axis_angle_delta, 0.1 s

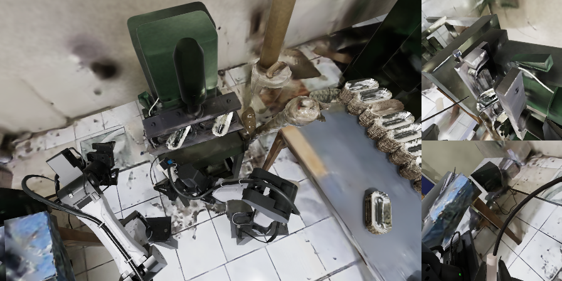R 144 160 118, 13 92 -36, 78 -32 -54, 8. L 200 267 286, 75 -11 -65, 65 -8 76, 92. Camera -128 -48 984, 47 0 -88, -5 -100 -2

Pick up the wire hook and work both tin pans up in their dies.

right position: 0.2 0.0 0.5; rotation: 0.52 -0.26 -0.81 1.5; gripper: 0.0
left position: 0.0 0.0 0.0
